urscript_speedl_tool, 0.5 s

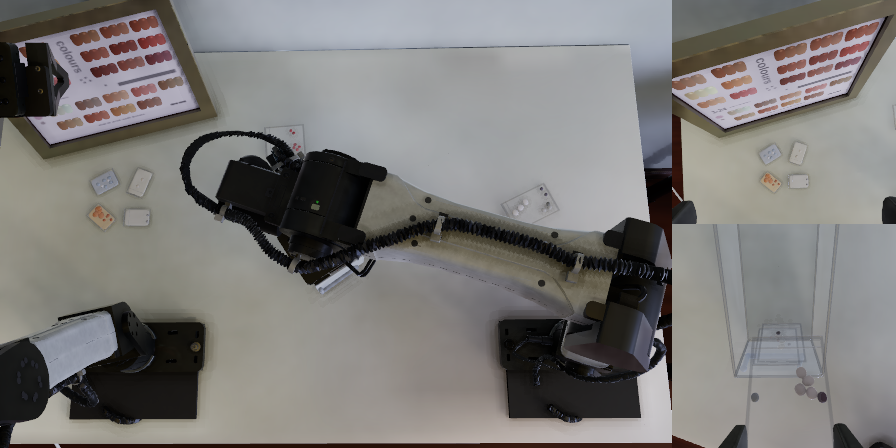R -20 693 118, 0 100 4, 83 -2 55, 43. L -352 556 273, 2 90 44, 100 -1 -3, 93. Camera 851, -2 98 20, 100 3 0

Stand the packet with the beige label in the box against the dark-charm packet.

speedl(in_tool([0.000, 0.000, 0.004, 0.00, -0.01, 0.00]), a=5) # right
rq_move(156) # right
speedl(in_tool([0.000, 0.000, 0.000, 0.00, 0.00, 0.00]), a=5) # left
rq_move(1) # left
